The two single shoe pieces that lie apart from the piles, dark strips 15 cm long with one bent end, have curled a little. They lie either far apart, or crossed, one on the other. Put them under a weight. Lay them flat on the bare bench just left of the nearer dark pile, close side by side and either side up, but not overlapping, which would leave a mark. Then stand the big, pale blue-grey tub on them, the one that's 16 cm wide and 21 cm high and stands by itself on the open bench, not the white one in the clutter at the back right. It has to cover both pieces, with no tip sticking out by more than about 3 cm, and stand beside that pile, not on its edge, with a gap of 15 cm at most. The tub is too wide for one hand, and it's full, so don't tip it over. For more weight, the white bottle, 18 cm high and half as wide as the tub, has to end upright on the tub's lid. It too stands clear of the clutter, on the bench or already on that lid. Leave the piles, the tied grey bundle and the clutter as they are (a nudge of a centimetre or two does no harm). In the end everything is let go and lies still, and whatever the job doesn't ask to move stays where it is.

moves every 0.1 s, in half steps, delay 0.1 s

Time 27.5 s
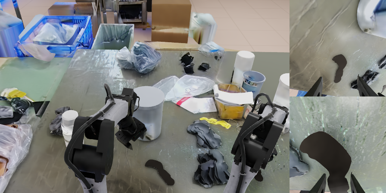C537 R604703411496600495600503491038 L492687423521595521568470567055

R437482495496496498500
R431482493496494498500
R419480496496492498500
R437482495496494498500
R439484495498494498500
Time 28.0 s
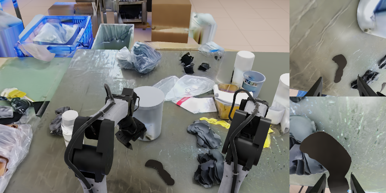C537 R590701413496600493600504498038 L492687423521595521568470567055

R435488493498494498500
R419488496498490496500
R440486497500494496500
R442490497502494496500
R437492495502492496500
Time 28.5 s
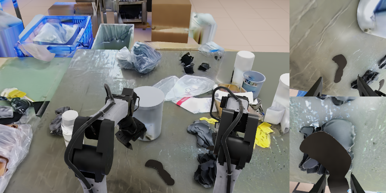C537 R576700415497600491600503506038 L492687423521595521568470567055

R423494496502490498500
R442492501504492498500
R444494500504494498500
R438498501506492498500
R422498502506490498500
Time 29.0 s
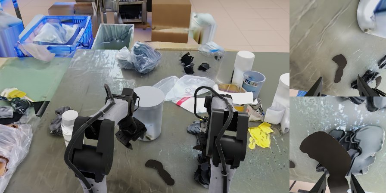C537 R561700417499600491599503515038 L492687423521595521568470567055

R440496499506492498500
R442498499506494498500
R440502499508494497500
R428504500508492497500
R444500496506494498500
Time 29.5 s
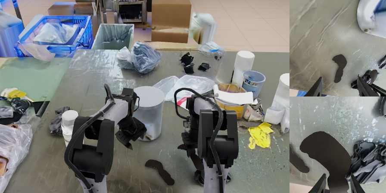C537 R545701420500600494597501525038 L492687423521595521568470567055

R455500493506496500500
R461502495506498500500
R461502493504496500500
R463500493
R473502494504498500500
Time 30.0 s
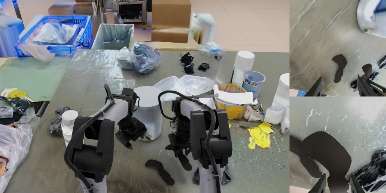C537 R536702420500600496596501529038 L492687423521595521568470567055

R480502496
R485504493
R487504491502500500500
R487506491
R485506491502498500500
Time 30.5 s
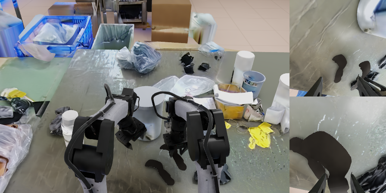C537 R531702421500600498595500531038 L492687423521595521568470567055

R487506491
R495504490
R501504488
R503504490
R503504490
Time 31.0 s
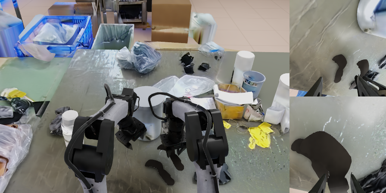C537 R529703421500600499595500532038 L492687423521595521568470567055

R503504492
R503500492
R502496498
R502494500
R502494502
